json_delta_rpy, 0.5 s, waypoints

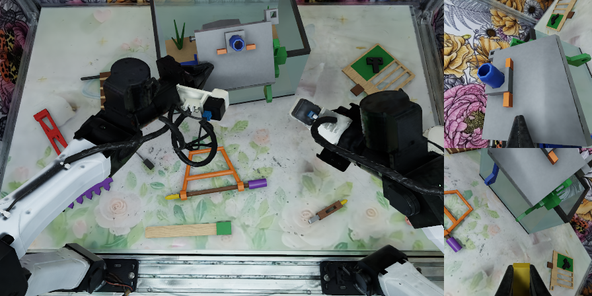R 266 -159 255, 65 39 -65, 74 -51 44, 17. L 379 45 256, 68 -69 -24, -39 -6 -92, 0. Camera -1 3 844, 34 2 -94, 1 -100 -2

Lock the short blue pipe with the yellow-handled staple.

{"right": {"position": {"x": 51.3, "y": -1.5, "z": 61.1}, "rotation": {"roll": 9.4, "pitch": -5.1, "yaw": -14.1}, "grip": 0.00}, "left": {"position": {"x": -0.2, "y": 0.1, "z": -1.0}, "rotation": {"roll": 0.1, "pitch": 0.1, "yaw": 0.0}}}
